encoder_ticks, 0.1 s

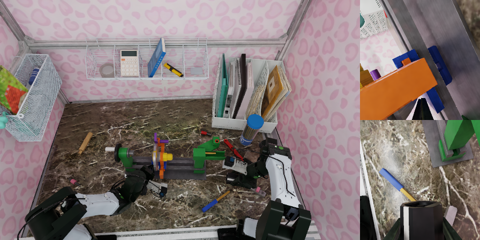R joints -20 77 58 -79 -32 -92, 197 -280 134, 4 54 -84, 95 -29 -14, 46. L joints -48 90 24 37 -20 98, 293 59 69, 79 -39 -47, -25 49 -84, 0. Camera -88 -45 979, 57 -3 -82, -5 -100 0
1826,2921,2702,1149,1687,997,46,1498,3070,2321,2468,1825,3168,0

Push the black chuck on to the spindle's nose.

1826,2922,2703,1149,1679,997,2,1492,3093,2340,2469,1824,3162,0
